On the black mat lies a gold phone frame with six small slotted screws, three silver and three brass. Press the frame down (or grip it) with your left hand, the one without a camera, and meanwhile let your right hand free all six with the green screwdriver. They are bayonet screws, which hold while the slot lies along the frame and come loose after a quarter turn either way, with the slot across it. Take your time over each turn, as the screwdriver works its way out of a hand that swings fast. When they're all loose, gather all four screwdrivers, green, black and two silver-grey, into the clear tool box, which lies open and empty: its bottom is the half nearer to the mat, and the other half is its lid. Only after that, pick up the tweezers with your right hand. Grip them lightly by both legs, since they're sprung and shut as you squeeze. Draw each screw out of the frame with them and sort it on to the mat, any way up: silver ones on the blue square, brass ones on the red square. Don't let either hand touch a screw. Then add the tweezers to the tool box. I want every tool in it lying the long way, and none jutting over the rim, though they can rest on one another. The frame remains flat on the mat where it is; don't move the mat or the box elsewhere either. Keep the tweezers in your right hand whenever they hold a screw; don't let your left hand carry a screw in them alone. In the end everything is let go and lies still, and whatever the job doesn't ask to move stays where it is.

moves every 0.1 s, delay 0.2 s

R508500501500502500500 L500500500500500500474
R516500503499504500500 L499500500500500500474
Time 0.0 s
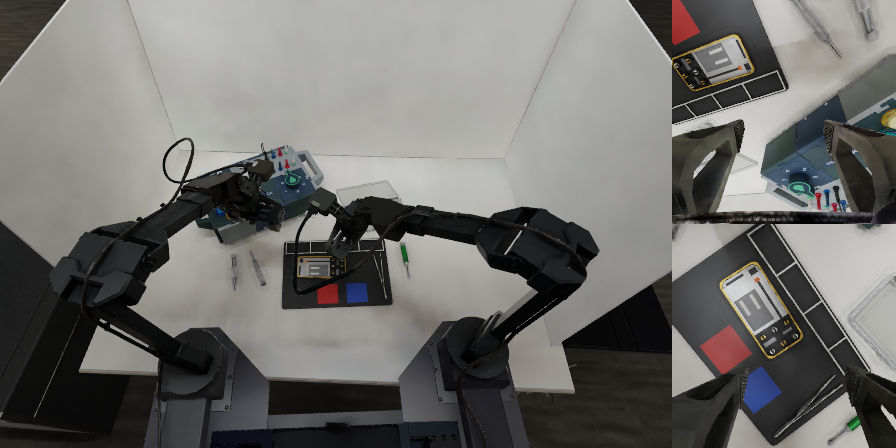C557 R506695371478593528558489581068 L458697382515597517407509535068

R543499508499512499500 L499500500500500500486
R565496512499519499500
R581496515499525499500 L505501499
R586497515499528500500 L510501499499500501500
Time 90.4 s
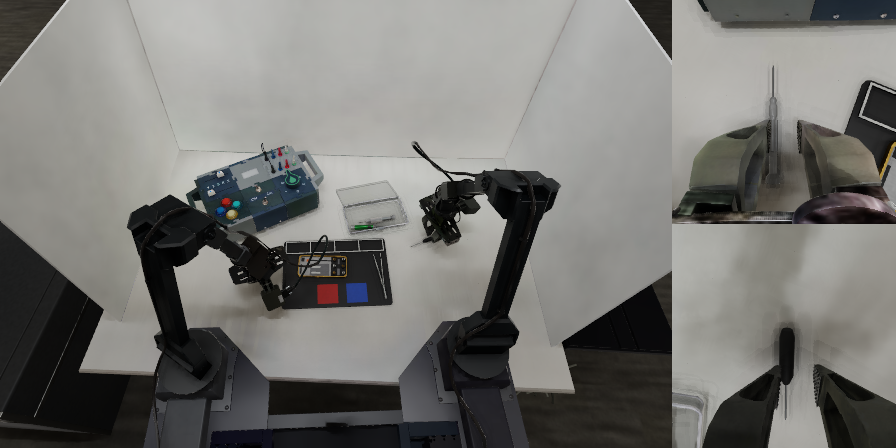C557 R573734393500600499538499407021 L448731373481585548591497541022

L496504495
L498502497
L499500499
L500500499
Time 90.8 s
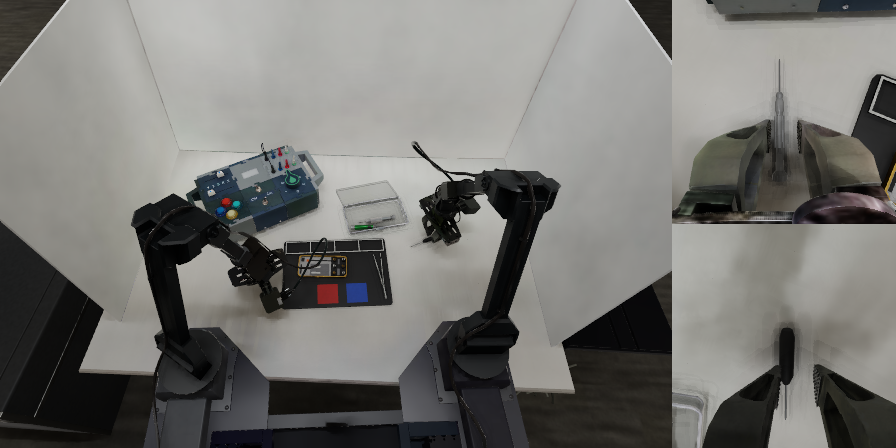C557 R573734393500600499538499407021 L447732372479586547591500541022

hold
hold
L500503500501500500521
L500505500501500500521
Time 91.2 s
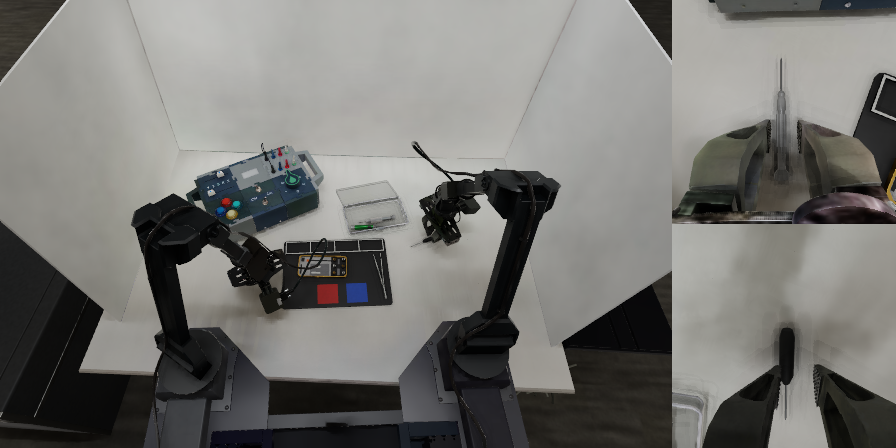C557 R573734393500600499538499407021 L447733371479586546591500541022

L500507500500501500511
L501505500
L501505500
L500506500
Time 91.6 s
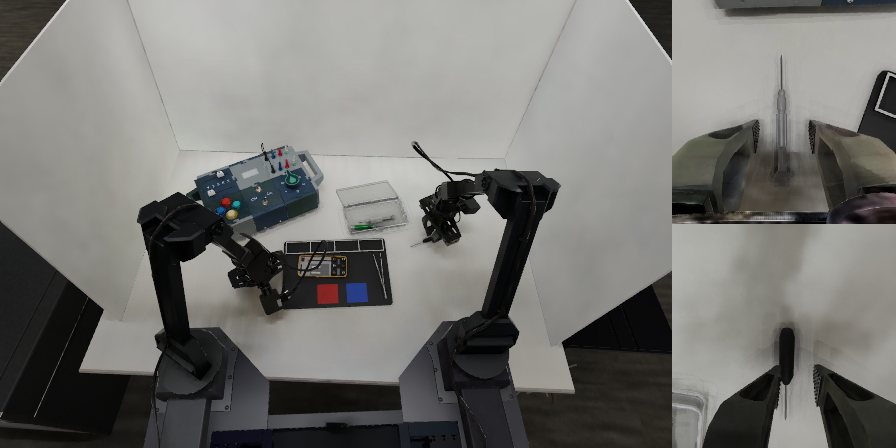C557 R573734393500600499538499407021 L447734371479586546591500541042

L500507501
L500505501
L500504501
L500504502
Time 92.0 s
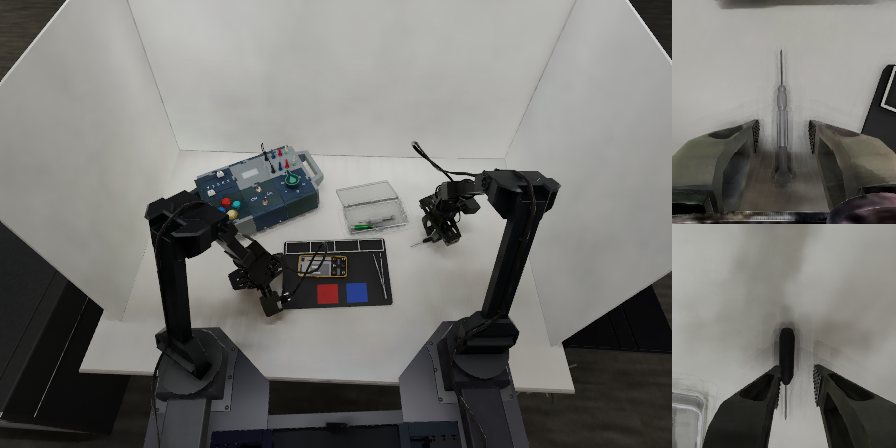C557 R573734393500600499538499407021 L447736371480586546592500540042

L500505502
L501505503
L500500500
L500500500
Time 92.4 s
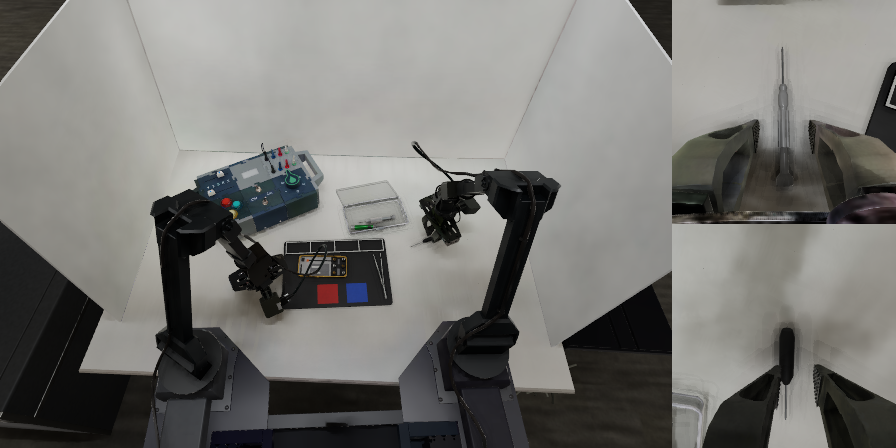C557 R573734393500600499538499407021 L447738371479586547592500540042

L500499500
L501498501
hold
hold
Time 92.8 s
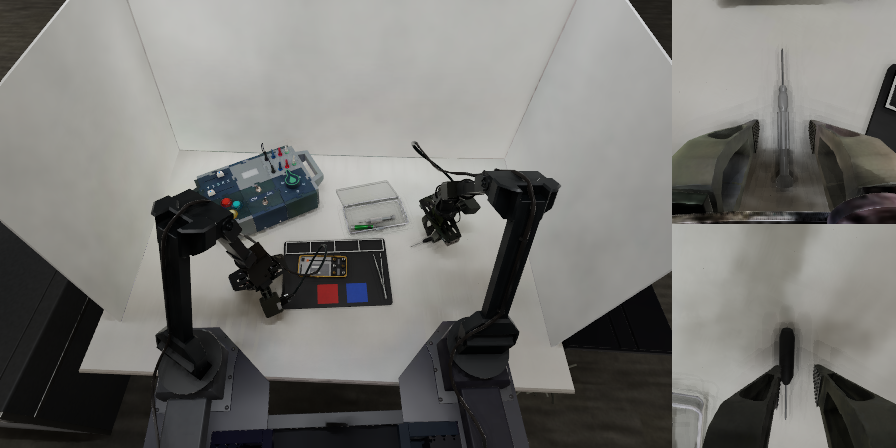C557 R573734393500600499538499407021 L447738371479586547592500540042

hold
L501499501
L501499501501500500460
L501499501501500500460
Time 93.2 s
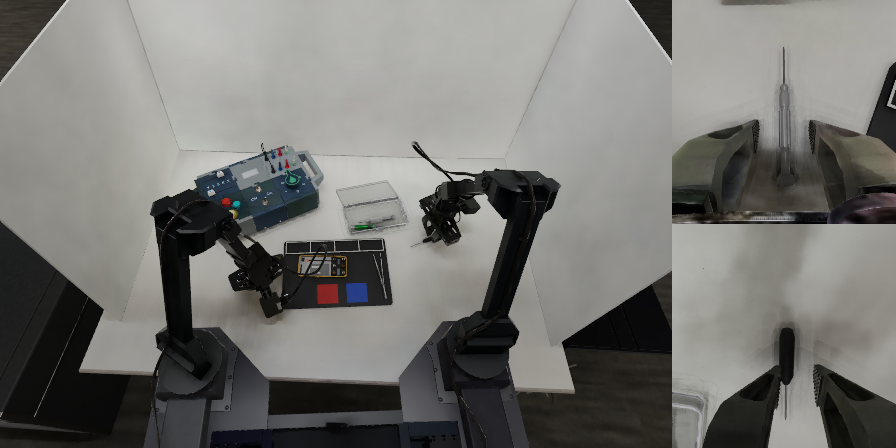C557 R573734393500600499538499407021 L447738371479586546592501540042

L500499501501500500473
L501499501500500499492
L501499501500500500492
L500499501501500500492
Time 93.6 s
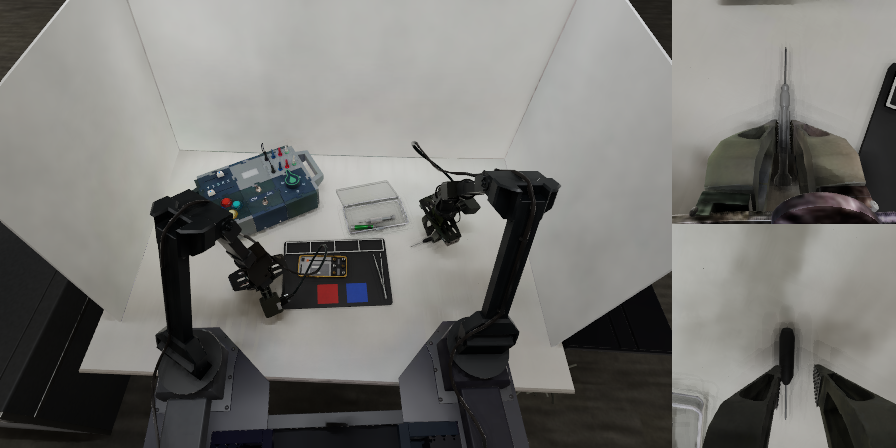C557 R573734393500600499538499407021 L447737371479586546592501540009

L500496501
L500492501501501501492
L500479500500501502492
L500467499500501503492
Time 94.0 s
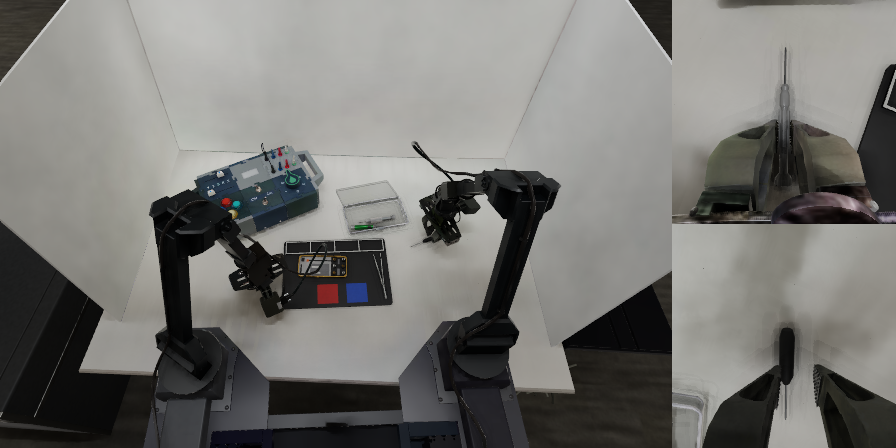C557 R573734393500600499538499407021 L447737371479586547592500540009

L506460501500502499492
L512459503500504495492
L534470514500517490492
L555481526501529486492
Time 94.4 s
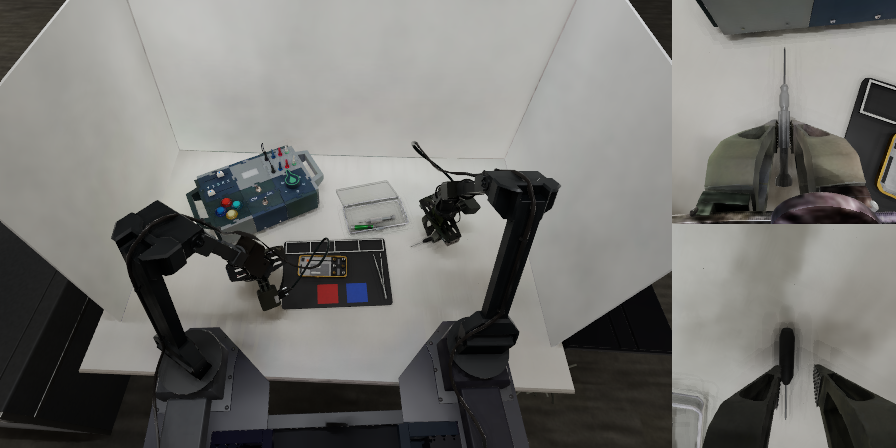C557 R573734393500600499538499407021 L448725372480585548594502535009

L570491535501537485492
L575495539501541487492
L577500539500544490492
L577500539500545492492
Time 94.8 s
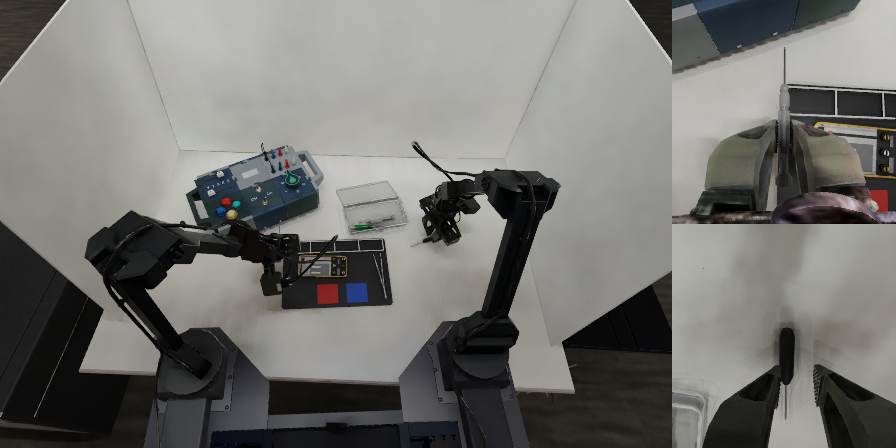C557 R573734393500600499538499407021 L467718382511585551599488499009

L576501538501548496492
L576501537503551499492
L575501538505551503492
L574500538507551505492
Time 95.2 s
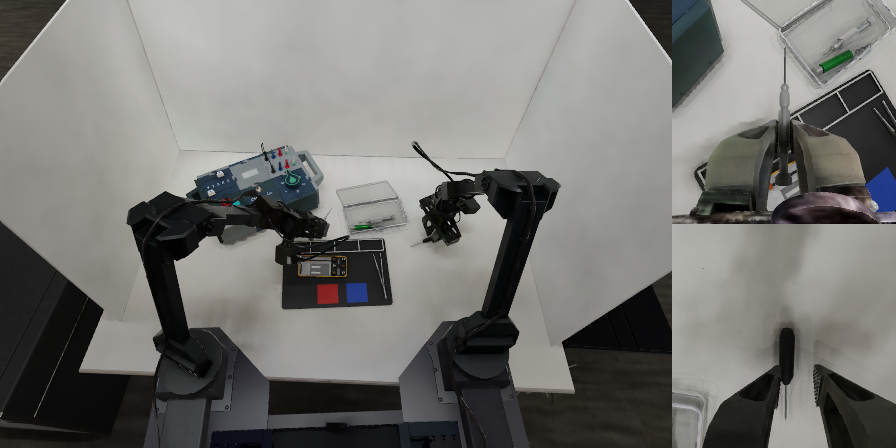C557 R573734393500600499538499407021 L494718396544582537582480446009

L569506535511548509492
L566511531513544510492
L546521521510529507492
L527528512506516504492
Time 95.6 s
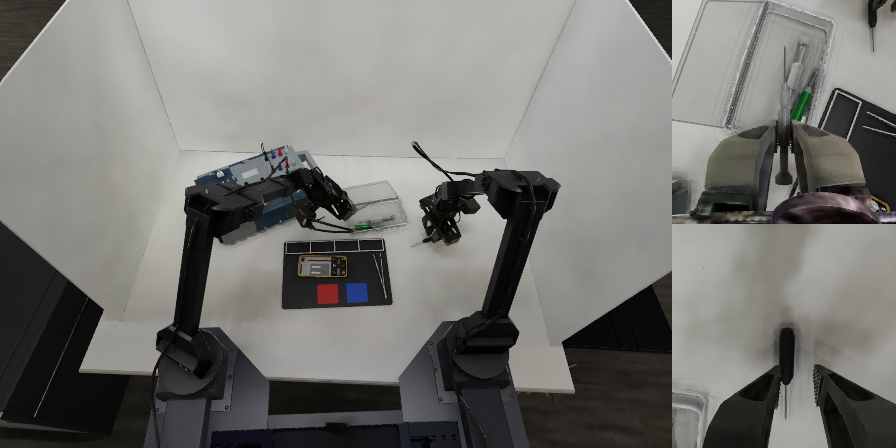C557 R573734393500600499538499407021 L518720410552584514538492408009

L512522507504507501492
L506511506503503500492
L505500505
L506496504
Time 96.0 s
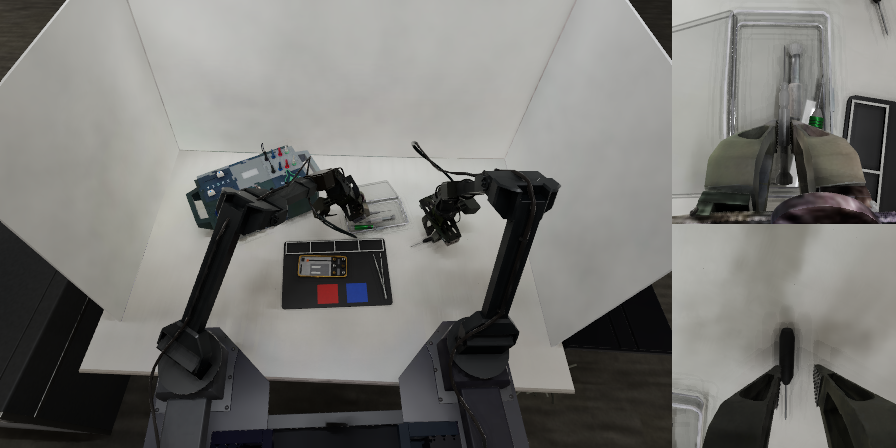C557 R573734393500600499538499407021 L526730414549587509519499402009

L505494504
L505494504
L505493504
L505493503
L504494502
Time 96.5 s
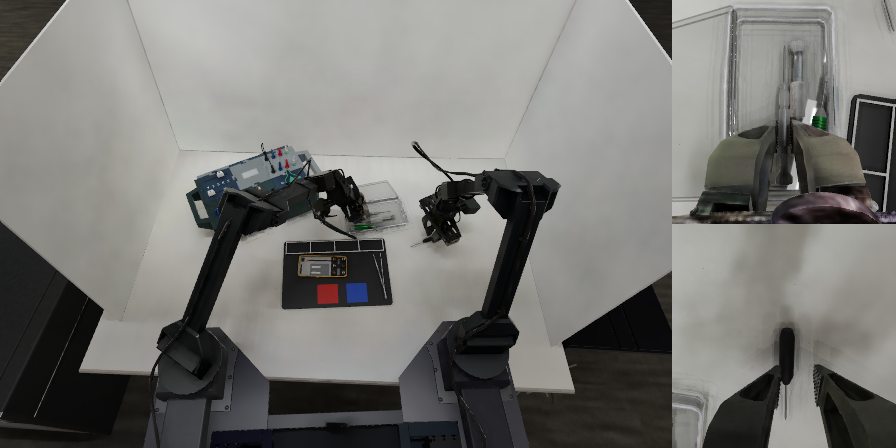C557 R573734393500600499538499407021 L527731414549587509519499402009

L503495501
L503497500
L502497501
L501498501
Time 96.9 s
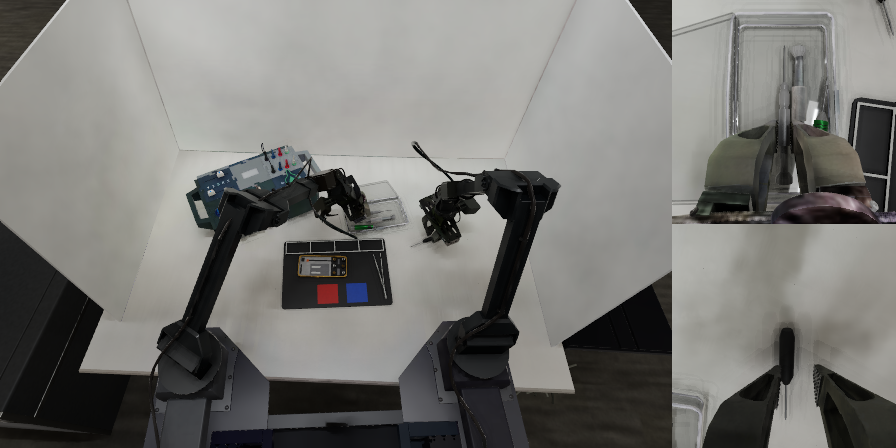C557 R573734393500600499538499407021 L527730414550586510518500402009

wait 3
L499501499
L498504499
L498506499
L498507497
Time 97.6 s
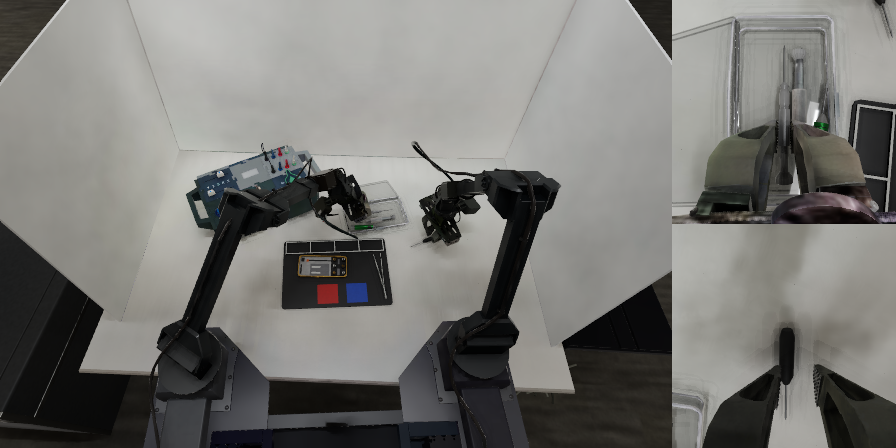C557 R573734393500600499538499407021 L528730415550586510518501402009

L497509496
L495511495
L495513494
L496512494
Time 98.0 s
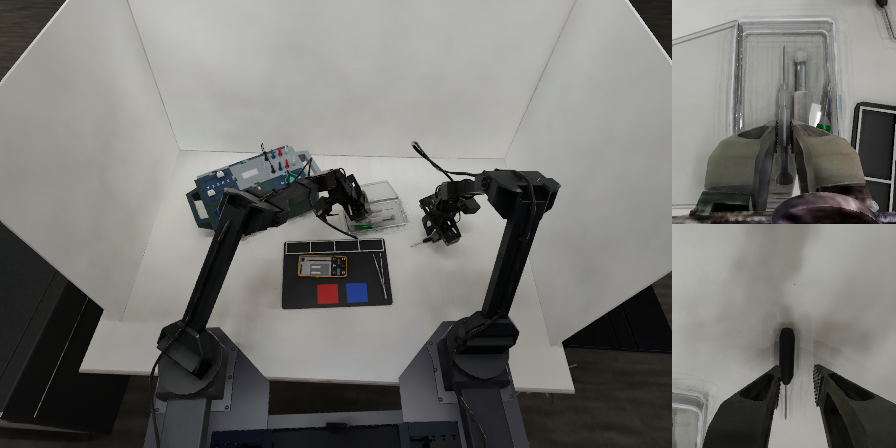C557 R573734393500600499538499407021 L528730415551585511518502402009

L496513495
L496515495
L496516495
L496515496
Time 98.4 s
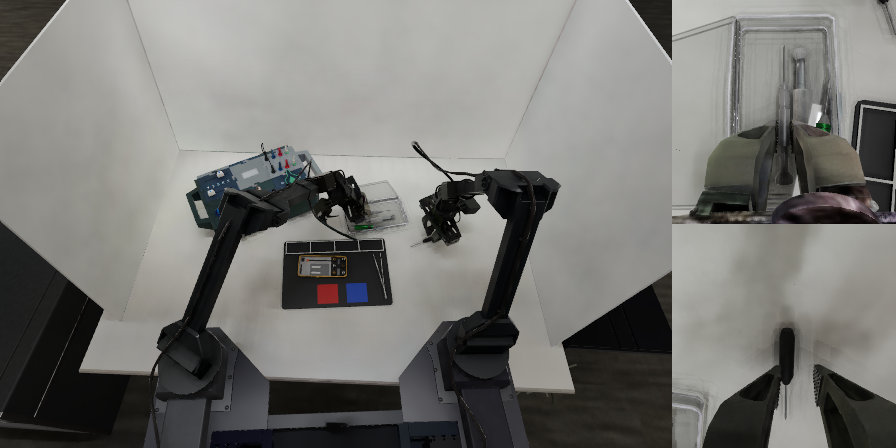C557 R573734393500600499538499407021 L528731415551585511518502402009

L496514495
L497510496
L497508496
L496509497
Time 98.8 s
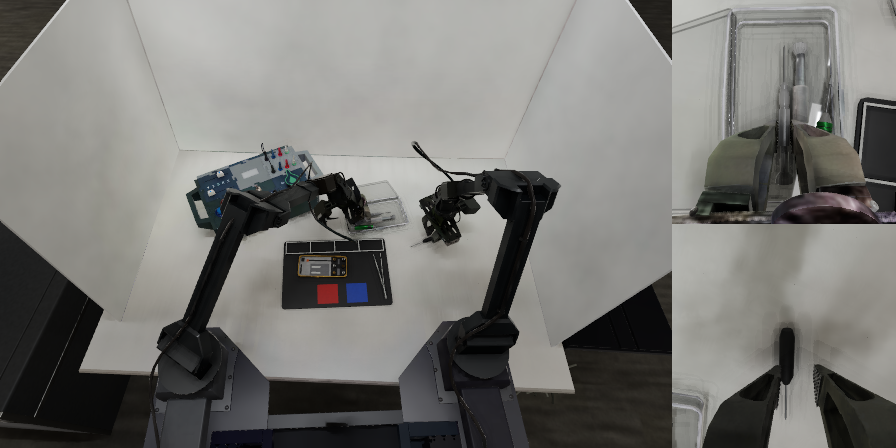C557 R573734393500600499538499407021 L528733415551585511518502402009

L497509496
L497509496
L497506498
L498504498
L498503499
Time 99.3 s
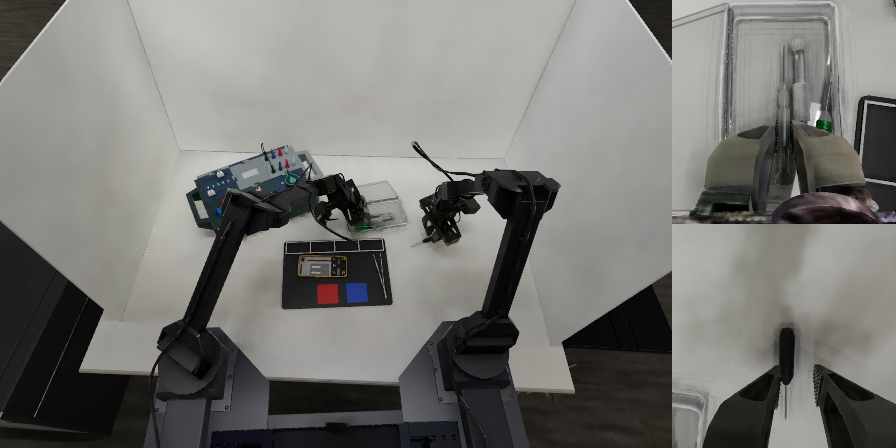C557 R573734393500600499538499407021 L528735414550586511518502402009

hold
hold
hold
hold
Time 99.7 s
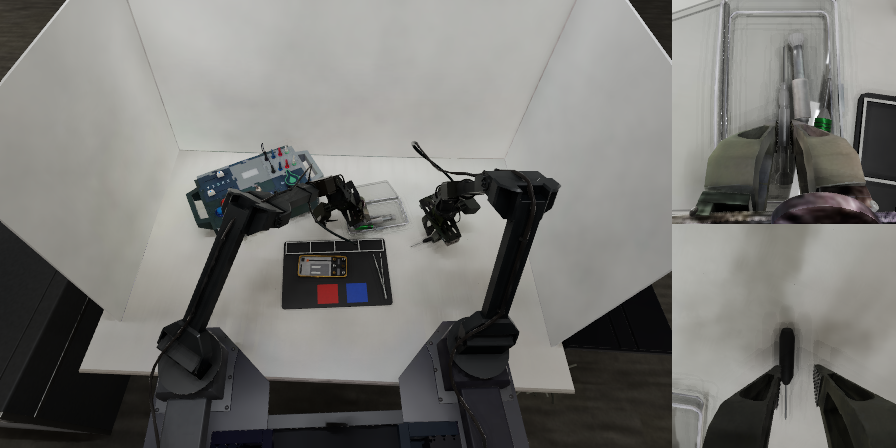C557 R573734393500600499538499407021 L527736414550586510518501402009

hold
hold
R500500500500500500515 L500499500500500500514
R500500500500500500515 L500499500500500500508
R500500500500500500509
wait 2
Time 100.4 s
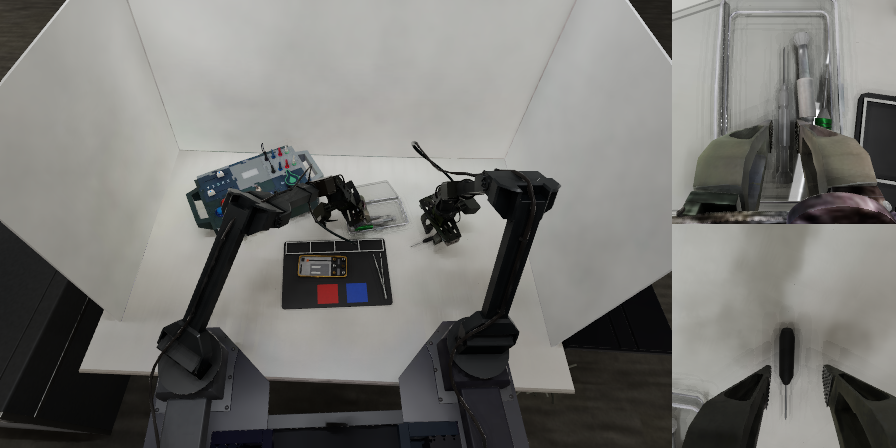C557 R573734393500600499538499407035 L527736414550586510518501402018

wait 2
L499495500
L499491500
L500471501
L501452502500499499500
L496446499495491497500
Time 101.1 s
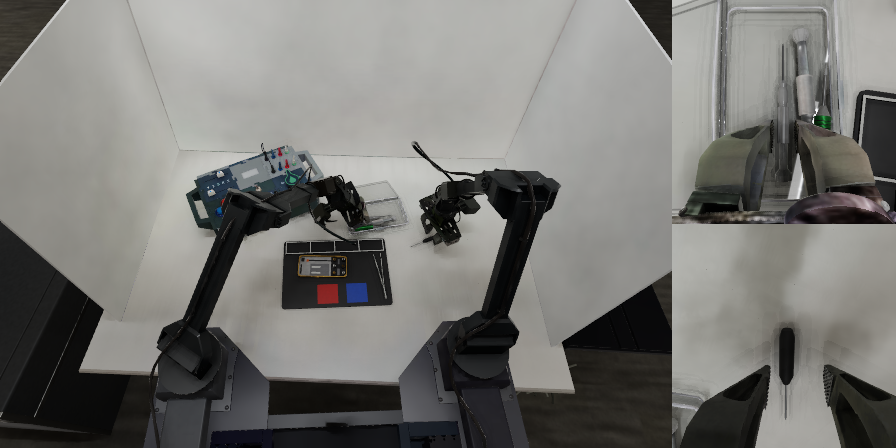C557 R573734393500600499538499407035 L527736413549586509518500402017

L491451495489484496500
L481468487479472494500
L474480482471463493500
L470488480467458493500
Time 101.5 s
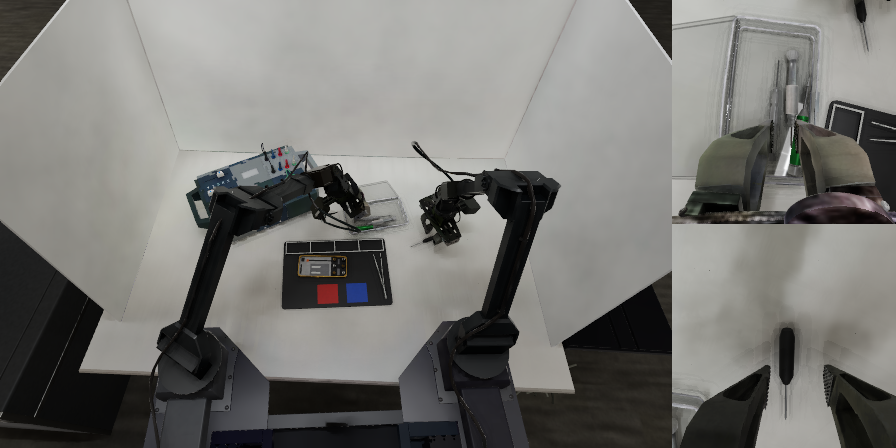C557 R573734393500600499538499407035 L525723410551586506531488406017

L470490478466457493500
L471490477465456494500
L471490477464455494500
L471491477464455494500
